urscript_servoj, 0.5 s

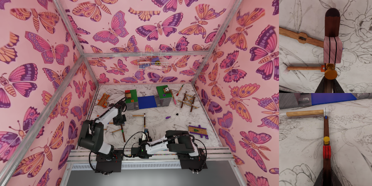R joints 90 121 65 -35 61 94, 150 34 18, 87 -2 -49, -4 -100 -4, 12. L joints -17 86 54 -60 1 -33, 221 234 59, -5 -1 -100, 29 -96 0, 12. Camera -121 73 886, 64 0 -77, -2 -100 -1
servoj([1.5642, 2.1085, 1.1328, -0.6161, 1.0610, 1.6416]) # right
rq_move(221) # right
servoj([-0.2930, 1.5082, 0.9387, -1.0456, 0.0189, -0.5784]) # left
rq_move(221) # left

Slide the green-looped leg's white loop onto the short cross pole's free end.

rq_move(255) # right
servoj([-0.4001, 1.7339, 1.0112, -0.8704, 0.0242, -0.3697]) # left
rq_move(255) # left
